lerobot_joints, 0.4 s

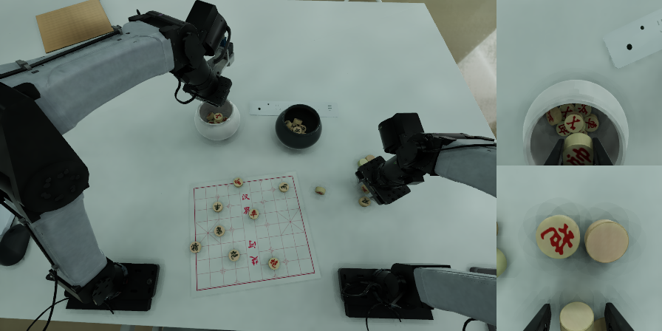R joints 1 87 41 -42 5 63, 232 -319 16, 5 -8 -100, -88 -47 0, 48. L joints -26 121 105 -54 -1 -1, 444 91 114, 32 -14 -94, -43 -90 -1, 25. Camera 58 -3 561, 40 1 -92, 2 -100 -1
{"right_j1.pos": 1.4, "right_j2.pos": 86.9, "right_j3.pos": 41.4, "right_j4.pos": -41.9, "right_j5.pos": 5.0, "right_j6.pos": 62.7, "right_grip.pos": 51, "left_j1.pos": -26.3, "left_j2.pos": 121.3, "left_j3.pos": 105.3, "left_j4.pos": -53.7, "left_j5.pos": -1.1, "left_j6.pos": -1.3, "left_grip.pos": 26}

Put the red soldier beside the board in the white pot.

{"right_j1.pos": 1.4, "right_j2.pos": 86.9, "right_j3.pos": 41.4, "right_j4.pos": -41.9, "right_j5.pos": 5.0, "right_j6.pos": 62.7, "right_grip.pos": 51, "left_j1.pos": -25.4, "left_j2.pos": 121.2, "left_j3.pos": 105.5, "left_j4.pos": -52.9, "left_j5.pos": -0.1, "left_j6.pos": -0.4, "left_grip.pos": 14}
